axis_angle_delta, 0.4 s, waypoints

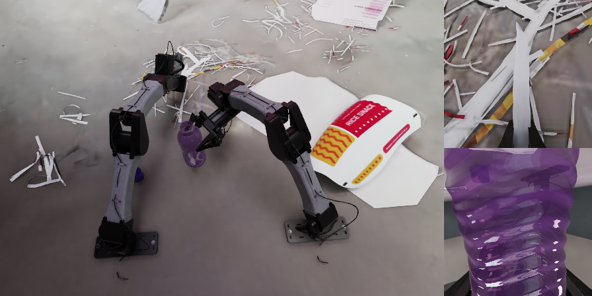R 282 73 159, -55 81 -21, -83 -55 8, 80. L 648 134 46, 66 -20 -72, -32 -95 -3, 13. Camera -165 -10 898, 49 -1 -87, -7 -100 -2

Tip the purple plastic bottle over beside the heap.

right position: -0.1 0.4 2.6; rotation: 0.87 -0.48 0.12 4.3; gripper: 7.3
left position: 0.9 -0.1 -0.8; rotation: -0.32 -0.73 -0.61 2.4; gripper: 0.5
